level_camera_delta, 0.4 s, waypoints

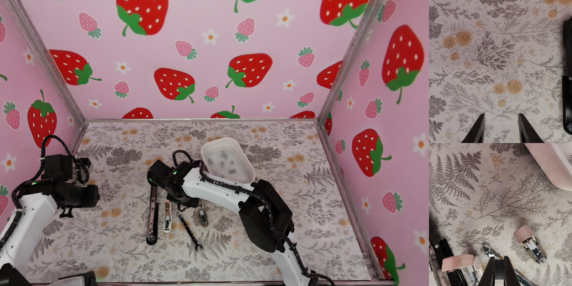R -96 791 411, 2 95 32, 96 7 -28, 12. L -406 743 387, -1 91 41, 100 0 2, 39. Camera 885, 0 77 64, 100 0 0

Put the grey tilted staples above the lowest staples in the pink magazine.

R433485461516469509496 L500500500500500500501
